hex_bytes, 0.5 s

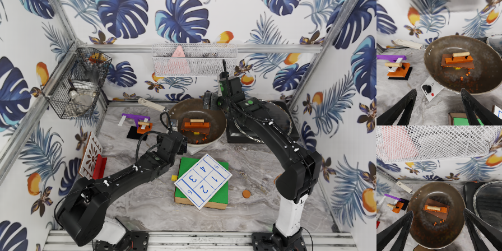R 118 594 620, -25 56 78, 97 19 18, 92. L -57 711 502, 8 48 87, 100 1 -10, 78. Camera 902, 1 78 62, 100 -1 0

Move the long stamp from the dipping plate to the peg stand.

99090D5D697E90374800C7C6AA49BC85B8AE7D2086
